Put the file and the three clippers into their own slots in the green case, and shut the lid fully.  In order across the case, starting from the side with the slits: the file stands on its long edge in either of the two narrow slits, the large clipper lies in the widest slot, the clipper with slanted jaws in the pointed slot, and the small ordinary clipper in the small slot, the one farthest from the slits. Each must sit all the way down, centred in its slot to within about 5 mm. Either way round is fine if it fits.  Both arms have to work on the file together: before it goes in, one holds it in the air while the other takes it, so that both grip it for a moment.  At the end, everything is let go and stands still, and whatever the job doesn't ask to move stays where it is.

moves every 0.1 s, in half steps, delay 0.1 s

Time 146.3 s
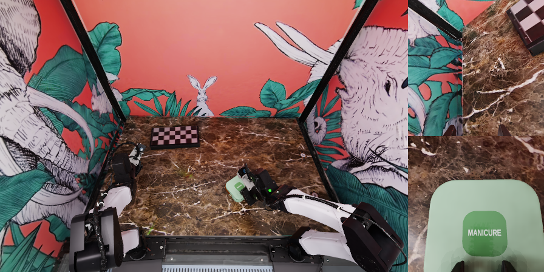C551 R547708341468583545582500557029 L415685372473544586577564492034

R503520501
R503518501
R501512502
R501506502
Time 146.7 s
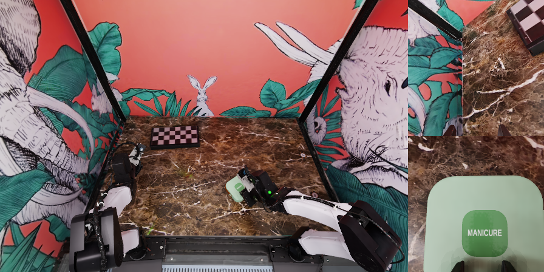C551 R547710340468583546582500557029 L415685372473544586577564492034

R503506501
R504506498
R504506498
R504506498
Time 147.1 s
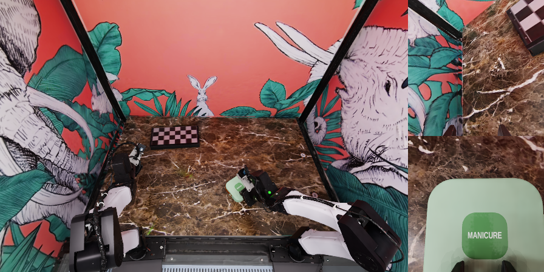C551 R546710341468582546582500557029 L415685372473544586577564492034

R504506498
R504506498
R505506497
R505506496
